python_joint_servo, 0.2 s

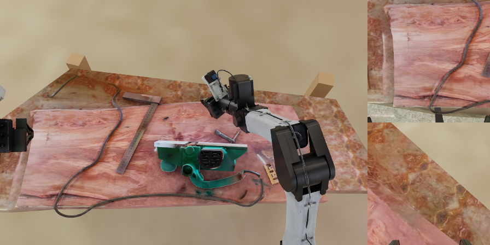R joints 13 124 76 11 -20 -17, 531 -127 56, 64 50 -58, 63 -78 3, 50. L joints 13 78 99 -84 5 12, 278 356 314, 46 1 -89, -1 -100 -1, 92. Camera -12 -30 893, 47 -1 -88, -3 -100 0
right.servo_j([0.233, 2.172, 1.322, 0.184, -0.344, -0.299])
right.gripper.move(0.050)
left.servo_j([0.223, 1.353, 1.719, -1.460, 0.093, 0.208])
left.gripper.move(0.092)

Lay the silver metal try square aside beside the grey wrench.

right.servo_j([0.296, 2.271, 1.534, 0.055, -0.472, -0.410])
